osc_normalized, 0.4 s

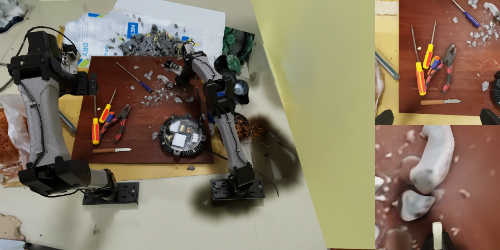R 544 -25 14, 21 39 -90, 88 -48 -1, 9. L 275 292 321, 48 0 -88, 1 -100 1, 92. Camera -190 -28 888, 49 -3 -87, -4 -100 2

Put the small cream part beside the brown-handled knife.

[0.000, -0.003, 0.008, 0.007, 0.001, -0.008, 1.00, 0.000, 0.000, 0.000, 0.000, 0.000, 0.000, -1.00]
